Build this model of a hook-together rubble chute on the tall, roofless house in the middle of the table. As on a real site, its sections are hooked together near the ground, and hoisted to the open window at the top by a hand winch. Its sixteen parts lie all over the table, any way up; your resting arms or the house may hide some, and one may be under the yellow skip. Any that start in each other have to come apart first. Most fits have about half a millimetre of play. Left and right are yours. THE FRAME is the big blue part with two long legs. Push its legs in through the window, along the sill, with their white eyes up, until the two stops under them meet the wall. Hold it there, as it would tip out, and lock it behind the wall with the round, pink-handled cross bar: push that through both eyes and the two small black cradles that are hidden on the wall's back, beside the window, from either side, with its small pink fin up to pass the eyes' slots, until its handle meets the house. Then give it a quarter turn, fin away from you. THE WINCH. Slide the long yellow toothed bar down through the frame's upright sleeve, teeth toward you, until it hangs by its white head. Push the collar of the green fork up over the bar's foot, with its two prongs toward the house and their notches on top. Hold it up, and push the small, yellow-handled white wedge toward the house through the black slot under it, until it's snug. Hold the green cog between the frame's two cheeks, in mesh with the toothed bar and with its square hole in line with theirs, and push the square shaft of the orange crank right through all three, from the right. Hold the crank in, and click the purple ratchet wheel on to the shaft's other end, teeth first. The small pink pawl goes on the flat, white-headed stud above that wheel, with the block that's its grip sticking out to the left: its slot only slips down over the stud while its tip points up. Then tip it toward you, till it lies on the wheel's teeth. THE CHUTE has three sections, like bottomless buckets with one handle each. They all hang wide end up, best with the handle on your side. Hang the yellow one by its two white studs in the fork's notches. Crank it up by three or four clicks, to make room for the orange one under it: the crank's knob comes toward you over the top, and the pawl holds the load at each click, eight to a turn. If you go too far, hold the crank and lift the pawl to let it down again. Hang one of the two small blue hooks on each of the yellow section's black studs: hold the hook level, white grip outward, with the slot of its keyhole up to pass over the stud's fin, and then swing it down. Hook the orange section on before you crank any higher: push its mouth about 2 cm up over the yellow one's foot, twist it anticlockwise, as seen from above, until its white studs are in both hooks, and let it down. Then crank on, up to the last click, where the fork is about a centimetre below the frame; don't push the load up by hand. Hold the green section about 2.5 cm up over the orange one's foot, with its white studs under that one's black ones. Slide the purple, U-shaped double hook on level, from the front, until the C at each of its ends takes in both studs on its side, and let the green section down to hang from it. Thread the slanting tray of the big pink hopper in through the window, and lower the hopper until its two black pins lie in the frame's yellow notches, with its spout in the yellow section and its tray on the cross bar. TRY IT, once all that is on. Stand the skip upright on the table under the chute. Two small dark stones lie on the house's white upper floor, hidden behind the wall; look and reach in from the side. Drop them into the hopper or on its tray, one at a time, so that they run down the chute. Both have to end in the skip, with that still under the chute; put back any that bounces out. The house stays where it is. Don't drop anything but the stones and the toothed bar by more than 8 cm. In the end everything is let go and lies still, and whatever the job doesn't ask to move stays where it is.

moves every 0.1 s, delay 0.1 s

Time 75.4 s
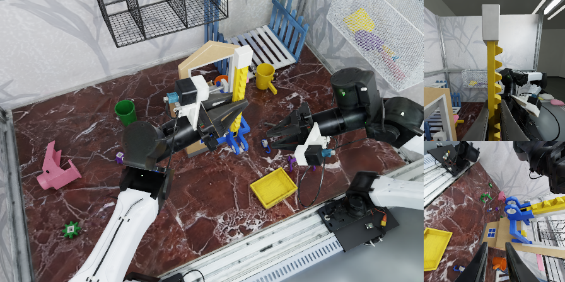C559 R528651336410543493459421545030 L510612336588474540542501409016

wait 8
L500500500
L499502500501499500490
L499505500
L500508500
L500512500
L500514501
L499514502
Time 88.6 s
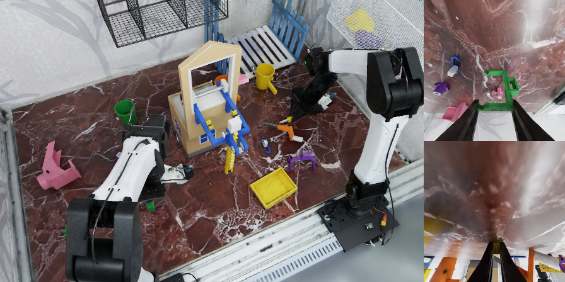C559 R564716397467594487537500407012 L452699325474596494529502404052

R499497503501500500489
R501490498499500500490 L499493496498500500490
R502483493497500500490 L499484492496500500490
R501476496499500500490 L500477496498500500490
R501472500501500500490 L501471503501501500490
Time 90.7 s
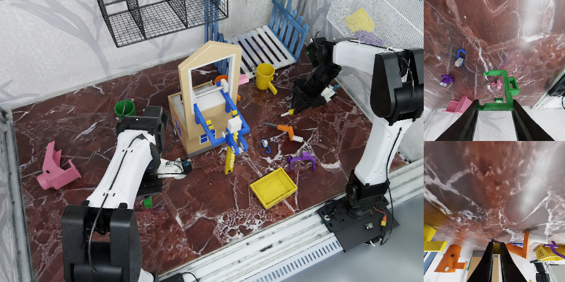C559 R563706398467594490538503408012 L452691326476597496529503404052

R476457510532480500490 L503479538535499480490
R474453510535478500490 L505479538536499477490
R474453511536478500490 L508479540537500476490
R474453510536478499490 L513481540537501474490
R474452510536479499490 L515481539537501472490
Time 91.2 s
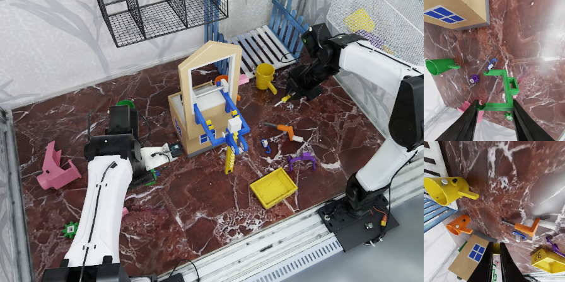C559 R553687398465592517559536428012 L451681334497594534538533413052

R473449509537479500490 L520484535535503469490
R473446509538479500490 L524485531534504467490
R473443507539480501490 L529489525531505464490
R472440506540480501490 L532491519529506462490
R472438504540481501490 L535497512524507461490
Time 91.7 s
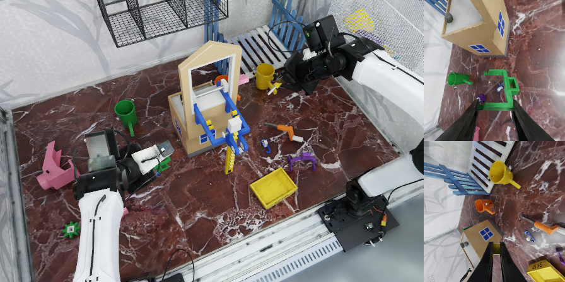C559 R543667396455578543573560467012 L457681339527573563552544427052

R472435503541481501490 L537503505520508462490
R473433501542482502490 L546511502512511464490
R473430499543482503490 L554515501505513466490
R474427495544483503490 L562516506500516468490
R474425493544483504490 L569515507497518470490
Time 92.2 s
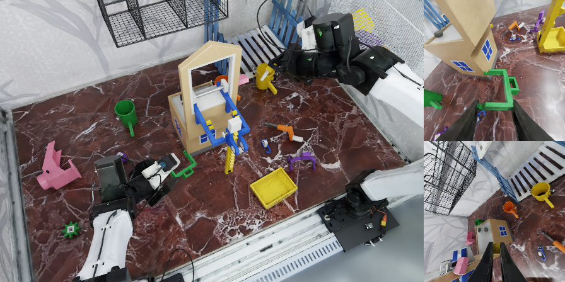C559 R533644391440554558573566515012 L472693337558551564562524425052

R475424489544483504490 L566508510500519471490
R476421486545484505490 L561501511503520472490
R478417482545484506490 L543492510505515478490
R480413479546485507490 L529484508507511484490
R483410477547486508490 L515476509509507490490
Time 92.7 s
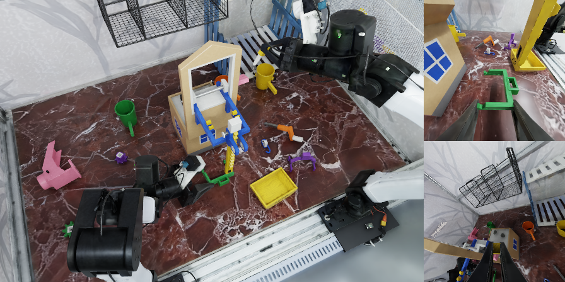C559 R525623383424526560564551558012 L494703339582536544548497412052

R485410474548486508490 L509480507508505493490
R483425464547486503490 L505489502505504495490
R482440455546486498490 L504494499503503496490
R479463449544485493490 L504495499503503497490
R479478451542486490490 L503496499502502497490
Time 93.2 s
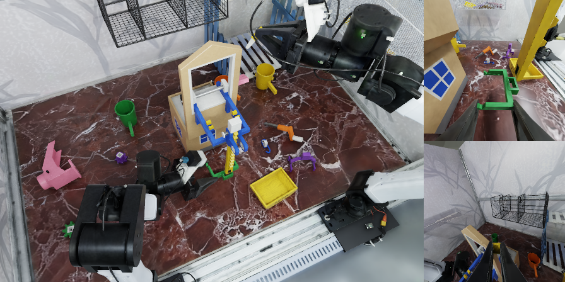C559 R517603369412501548548515587012 L496699341586529543545500411052

R486484470531491493490 L503497499502502498490
R492488487521496497490 L502497499502501498490
R496489500512500501490 L501499499
R497489502508501503490 L501500499
R498489503506501504490 L500502498
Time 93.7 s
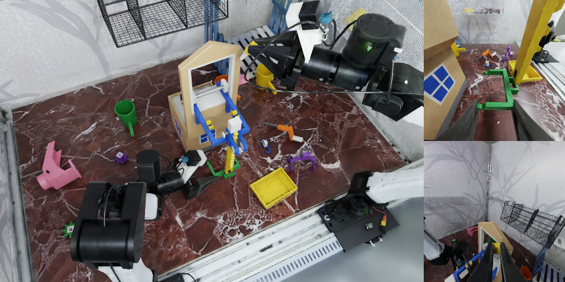C559 R513601357407499536536486592012 L497697341587526542543501410052

R498489504505501504490 L500502498
R498489503504501504490 L500503498
R497491502502500504490 L500502499
R498494502
R499497502
